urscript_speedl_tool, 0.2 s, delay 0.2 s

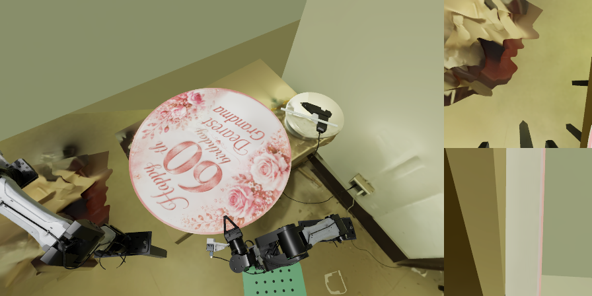R 12 987 183, -38 3 92, -4 -100 1, 6. L -602 681 248, -33 88 35, 72 0 69, 40. Camera 1245, 0 89 46, 100 1 0

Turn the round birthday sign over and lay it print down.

speedl(in_tool([0.018, 0.291, -0.011, 0.01, 0.07, 0.73]), a=5) # right
rq_move(255) # right
speedl(in_tool([0.000, 0.000, 0.000, 0.00, 0.00, 0.00]), a=5) # left
rq_move(146) # left
